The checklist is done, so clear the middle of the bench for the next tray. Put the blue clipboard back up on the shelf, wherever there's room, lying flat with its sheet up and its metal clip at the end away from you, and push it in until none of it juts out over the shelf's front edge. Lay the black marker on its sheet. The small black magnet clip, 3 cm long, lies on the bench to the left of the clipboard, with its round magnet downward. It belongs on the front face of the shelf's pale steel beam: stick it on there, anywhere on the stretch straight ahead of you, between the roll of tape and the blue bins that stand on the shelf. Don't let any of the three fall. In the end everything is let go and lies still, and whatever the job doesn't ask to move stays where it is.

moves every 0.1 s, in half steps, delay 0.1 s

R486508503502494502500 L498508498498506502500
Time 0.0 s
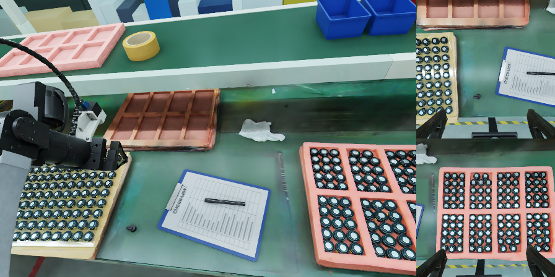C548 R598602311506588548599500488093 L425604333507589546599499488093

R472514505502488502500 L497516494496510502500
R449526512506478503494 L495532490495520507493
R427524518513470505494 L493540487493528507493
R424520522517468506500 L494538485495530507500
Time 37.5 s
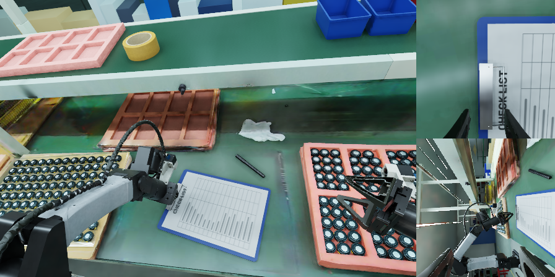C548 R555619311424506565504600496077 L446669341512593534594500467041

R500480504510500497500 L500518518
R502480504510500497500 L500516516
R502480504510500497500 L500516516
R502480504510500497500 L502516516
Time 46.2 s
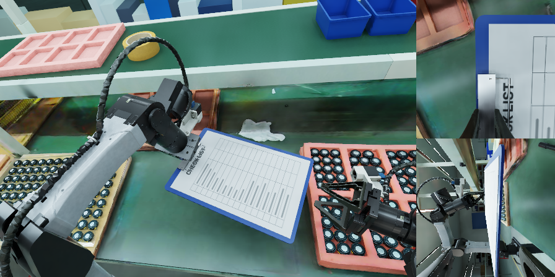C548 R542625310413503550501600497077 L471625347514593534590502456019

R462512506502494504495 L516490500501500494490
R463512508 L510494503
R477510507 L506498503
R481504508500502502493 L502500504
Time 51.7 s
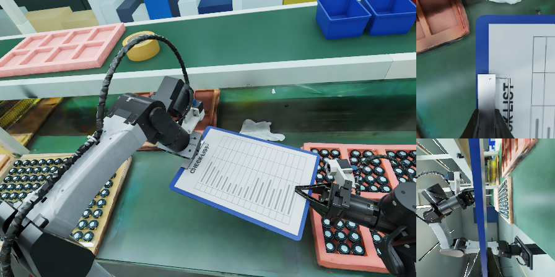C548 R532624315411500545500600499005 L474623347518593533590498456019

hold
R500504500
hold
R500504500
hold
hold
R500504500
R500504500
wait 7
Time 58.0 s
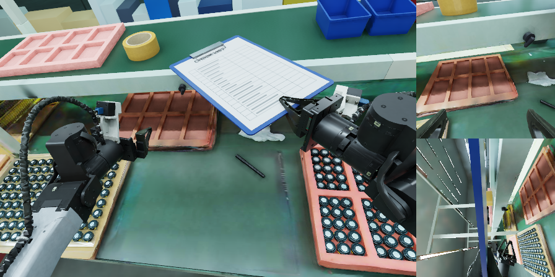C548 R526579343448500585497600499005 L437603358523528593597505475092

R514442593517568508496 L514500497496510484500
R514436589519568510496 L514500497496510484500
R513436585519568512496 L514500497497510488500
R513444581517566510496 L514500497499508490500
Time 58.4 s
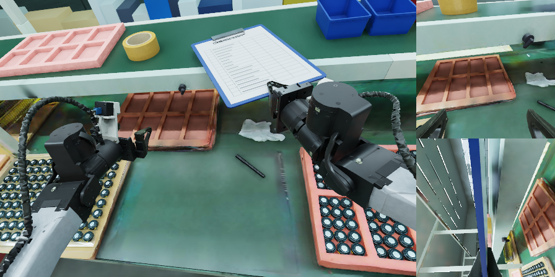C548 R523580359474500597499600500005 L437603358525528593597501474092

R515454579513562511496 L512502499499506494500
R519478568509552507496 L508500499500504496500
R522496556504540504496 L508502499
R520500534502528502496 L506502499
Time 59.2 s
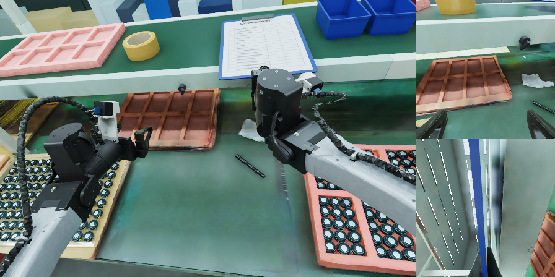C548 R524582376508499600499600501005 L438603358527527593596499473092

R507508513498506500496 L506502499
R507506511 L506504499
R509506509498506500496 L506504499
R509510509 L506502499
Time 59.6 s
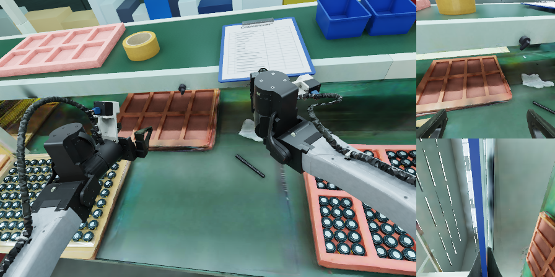C548 R523585377509500600500600500005 L438603358527527593596499473092

R507510509 L506504499
R507512509498504500496 L506502499
R507516509 L506504499
R507514509 L506504499
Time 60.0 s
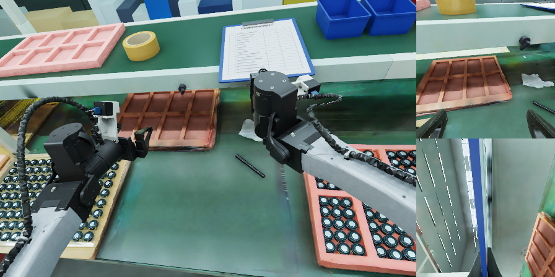C548 R524585377509500600501600500005 L438602358527527593596499473092

R507514507 L506504499
R505514508 L506502499
R505514508 L506504499
R505512508 L506504499
R505512508 L506504499
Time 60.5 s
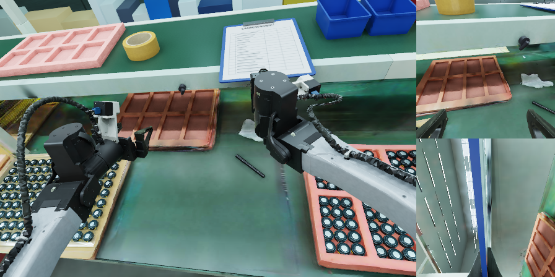C548 R524586377509500600501600499005 L438603358527527592596498472092

R505514508 L504504500
R505512508 L504502500
R505512508 L504502500
R505512508 L504502500
R505512508 L504502500
R505512508 L504502500
R505512508 L504502500
R504508504
R504506504
R504506502
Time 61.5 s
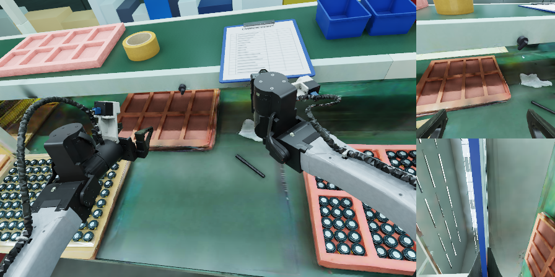C548 R524586378510500599500600500005 L438603358528527592596498471092

R504506502
R504504502
R504506502
R504506502
R504506502
R502504502
R502506500
R502504500
R502504500
R502504500
R502504500
R500506500
R502504500496502498514
R502504500498502498505
R500504500496502498522
R500508500494500497516
R498510500494500497534
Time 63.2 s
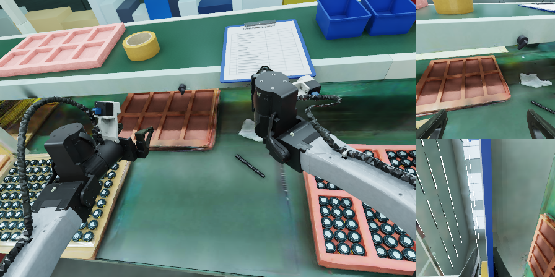C548 R525585378511499599499600501022 L438603358528527592596498471093

R498510500494500497524
R498510500493500495535
R498512500491500495523
R498512500491500495528
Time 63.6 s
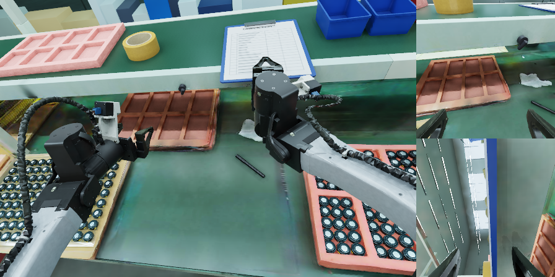C548 R525585378511498599498600502067 L438603358528527592596498471093

R498514500491498495517
R497512494491498495512
R497512488491498495500
R492512459491498495500
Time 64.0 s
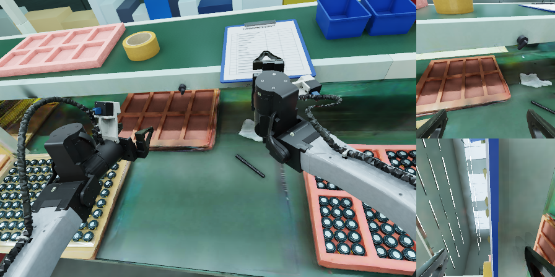C548 R525585378512498599498600502091 L438603358528527592596498471093

R488510429491498495500
R493508434491500495500
R486496423493498495500
R487498419495498494500
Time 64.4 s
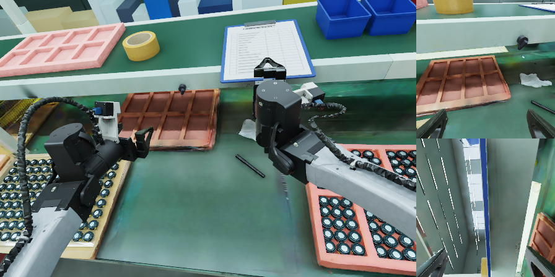C548 R524585371512499599498600502092 L438603358528527592596498471093

R490514425491498491500
R489528433492492483495
R490540443491488473495
R490566459490480459490
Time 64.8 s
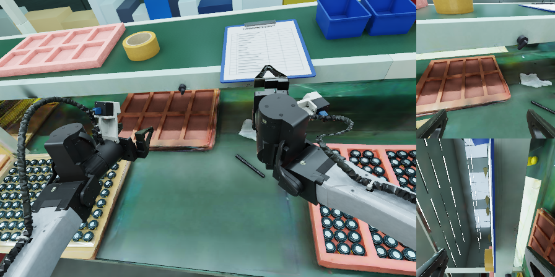C548 R523585361510498599499600502089 L438603358528527592596498471093

R483574472491474451493
R478578480492468447489
R476578482494464446492
R478574482496462446489
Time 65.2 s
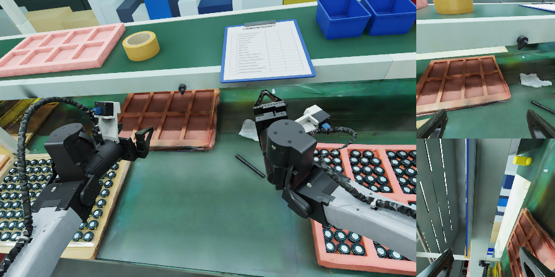C548 R522596356500500600519598500076 L438603358528527592596498471093

R480570484496462446492
R478568482498462446489
R476570480498460446492
R476574480496460444489 L512496499502500500500
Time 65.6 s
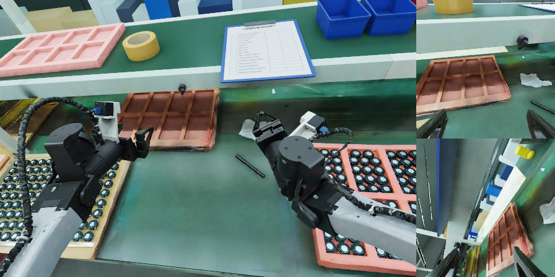C548 R521608355485503599541591503062 L438603358528527592596498471093

R478576480496460444493 L524492499506500499500
R478574480496462448490 L548482499512498499500
R478578480496462448493 L564470499518494496500
R478568482495468458500 L552466500520492496500
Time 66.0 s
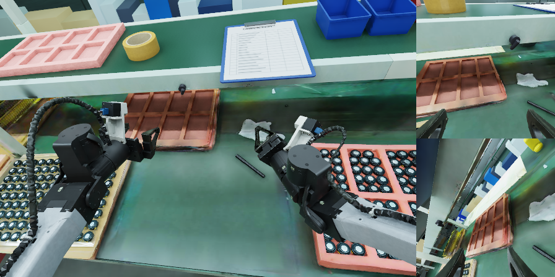C548 R520617354471508595559580511049 L445603357531526591595498469093

R481568488494470458500 L549458503523486493500
R481574494492472459500 L547454505525482493500
R485578496490474459500 L549454505523484493500
R486586500487472457500 L553456506523484493500
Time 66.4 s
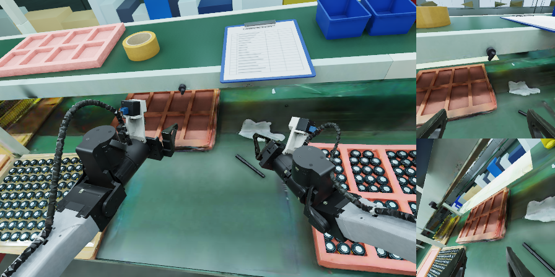C548 R519621354461511592569569521048 L458600356532517593595499468093

R486586500487472455500 L549458509523482493500
R486584500485472457500 L545458507523482493500
R486582502485472457500 L551452505525484491500
R484576504487470457500 L551444505527482491500
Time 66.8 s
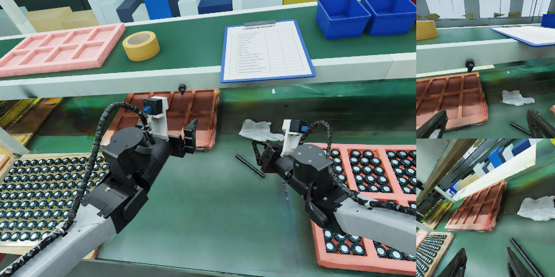C548 R519629355455519587578557527048 L470597356530509595595500469093

R486568503488472461500 L549444505527484491500
R486572502488472459500 L551438505527484491500
R486574502487472457500 L553426504531482489500
R488572499486474459500 L551426503529484489500
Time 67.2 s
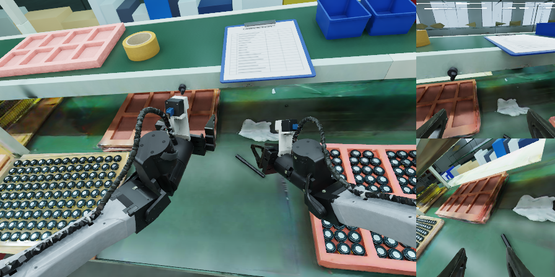C548 R518635357450527582583544536048 L481595357528501596596501472093

R490574499486472459500 L555430502529486489500
R492578499485472457500 L555432502529484489500
R492576499486474461500 L550434501527486491500
R492578497484472460500 L556436498527488491500
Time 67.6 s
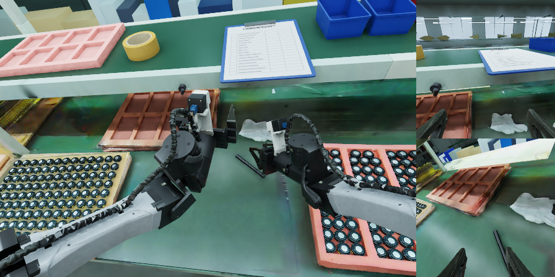C548 R518640360447535577585530544048 L494590357525489596597501475093

R491580495483470458500 L556436500527486491500
R493572495484472462500 L552440500525488489500
R495580492484472460500 L559450510523488491500
R497584490483472458500 L554456516519486494500
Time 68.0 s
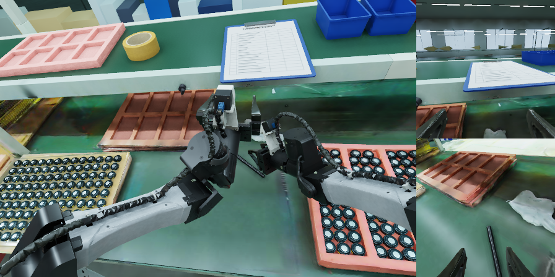C548 R517646363446544572584516553048 L505585357522478595598500478093

R497580488482476464500 L546460519517486494500
R498580484483480470500 L536474520512488497500
R500578480484484478500 L527480523510490497500
R500574480484486482500 L523484524506490499500
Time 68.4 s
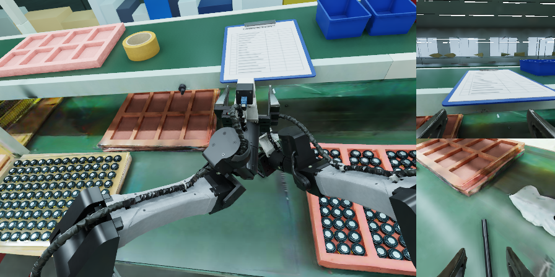C548 R517653364448553567580504560048 L514582360517471594598499482093

R500568482484488486500 L522488522504492500500
R498558484485490488500 L518492518504492502500
R498548484485492492500 L514492515502494502500
R498544484485492494500 L513494513502494502500
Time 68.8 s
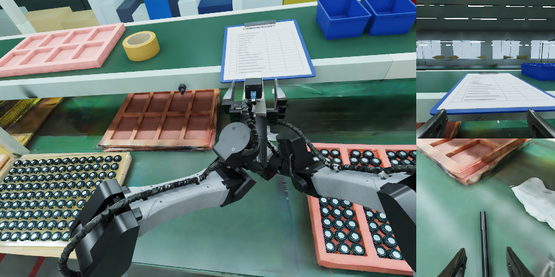C548 R517659364449556565578500562048 L517581363514468594599498485093

R498544484485494496500 L511494513
R496546484487494495500 L513494513
R496546484487494495500 L513498513
R496542484488494497500 L511498513
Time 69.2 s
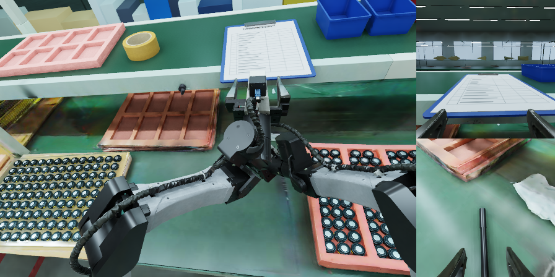C548 R517662364449558564578499563048 L519581365513467594599498486093

R496538482488494497500 L509498509
R498534482488494497500 L507498507
R498532482488496497500 L505496506
R498534480486496498500 L505498506
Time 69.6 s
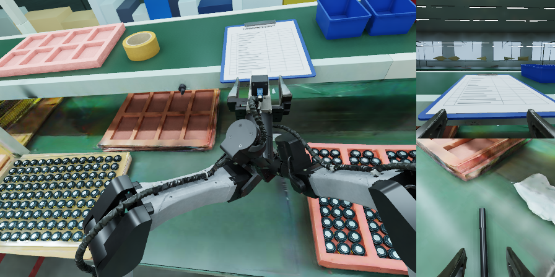C548 R517662365449557564578499563048 L520581366513467593599498486093

R498536480486496498500 L505498506
R500536480485496496500 L505498506
R500536480485496496500 L505498506
R500536478485496496500 L505498506
R498536478485496496500 L505500506500496504500
R500536480485496496500 L503502506
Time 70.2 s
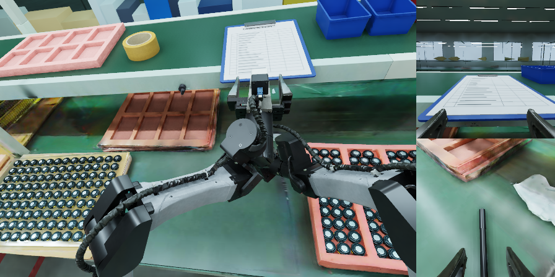C548 R517662365449557564578499563048 L520580366512466593599498486093

R500536480485496496500 L502506504
R500536478485496496500
R500536480485496496500
R500536480485496496500
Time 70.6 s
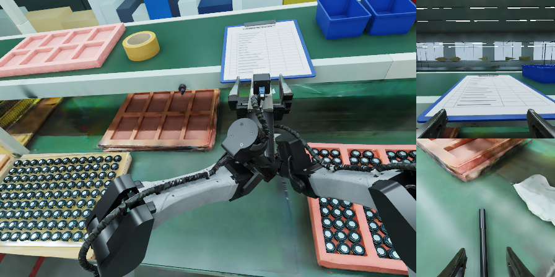C548 R517662365449557564578499563048 L520581366512467594599499487093

R500536480486496498500
R500536478485496496500
R500536480485496496500
R500536478485496496500
R500536478485496496500
R500536478485496496500
R500536478485496496500
R500538478485496496500
R500536480485496496500
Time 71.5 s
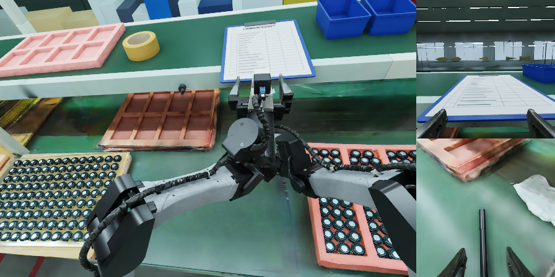C548 R517662365449557564578499563048 L520581366512467594599499487093

R500532480486496498500
R498526482488496497500
R498522484490496497500
R498522486490496497500
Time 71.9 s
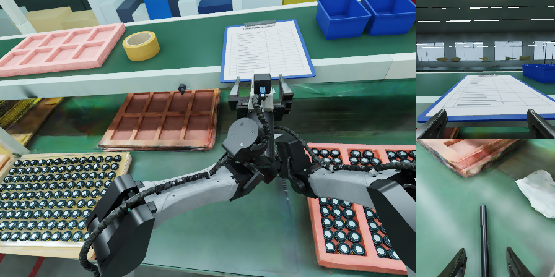C548 R517664364449559563577500564048 L520581366512467594599499487093

R498520486492498499500
R498520486492498499500
R499518488492498499500
R498518486492498499500
R501522488492496499500 L504498504
R501526488492494499500 L507496505
R503538488492492499500 L512496515
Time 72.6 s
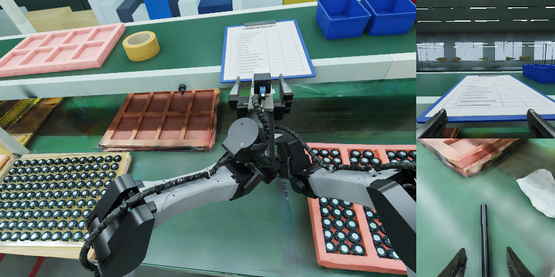C548 R517665364448559562577500564048 L520580366511466593599499487093

R507546489492490499500 L515500523
R507550491494490499500 L514506533
R505550489494490499500 L510510541
R499546490496492498500 L505512548
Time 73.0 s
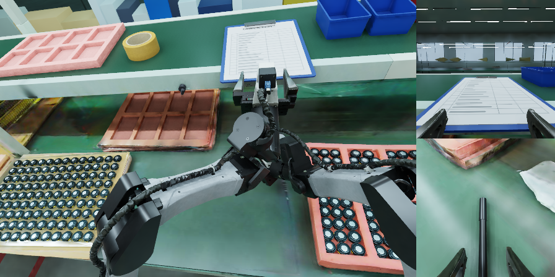C548 R518670364447560559575501566048 L523579369511466593599499488093

R497542488496494500500 L506510552
R497536488 L507510549
R497530488 L511510547
R499522490 L511518549496504502500
